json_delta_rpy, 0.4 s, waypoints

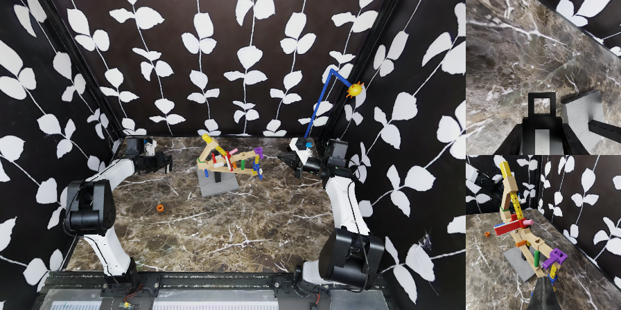R 367 -230 297, 48 86 -19, 88 -46 12, 0. L 482 253 106, 56 -43 -71, 8 -82 56, 39. Camera -118 -48 892, 64 -1 -77, 0 -100 1

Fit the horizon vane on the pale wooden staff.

{"right": {"position": {"x": -0.2, "y": 0.2, "z": 0.2}, "rotation": {"roll": 0.0, "pitch": 0.0, "yaw": 0.1}}, "left": {"position": {"x": -77.3, "y": -52.3, "z": 87.1}, "rotation": {"roll": -35.8, "pitch": -7.5, "yaw": 7.6}, "grip": 0.00}}
